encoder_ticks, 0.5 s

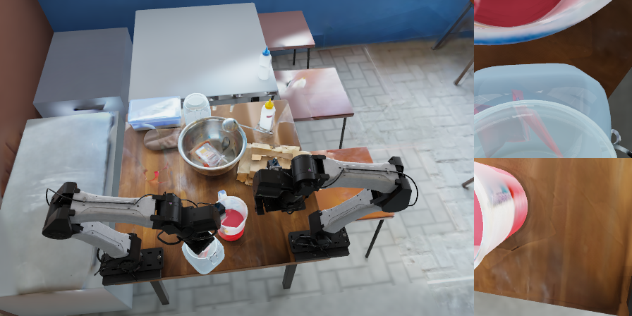R joints 83 59 67 -86 9 78, 46 -142 214, 18 19 -96, 8 -98 -18, 93. L joints -93 68 52 -58 -3 -40, -6 69 129, 3 -27 -96, -80 -58 14, 0. Camera -376 18 1111, 56 -7 -83, -12 -99 0
2998,2723,2816,1073,2153,2940,93,985,2825,2640,1386,2014,1588,0

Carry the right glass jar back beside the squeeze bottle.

3116,2822,2850,1105,2208,2984,94,1229,2685,2717,1189,2016,1746,50
